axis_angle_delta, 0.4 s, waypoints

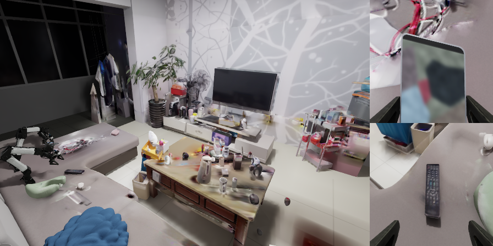R 288 -352 160, 47 -66 -58, -81 -59 1, 91. L 411 318 105, 25 -49 -84, -90 -44 -2, 80. Camera -233 -2478 1366, 73 55 -40, 60 -80 0

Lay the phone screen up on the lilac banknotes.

right rotation: 0.66 0.42 0.62 0.1; gripper: 9.1
left position: -0.9 -0.4 -5.3; rotation: 0.28 0.68 -0.68 0.5; gripper: 3.9
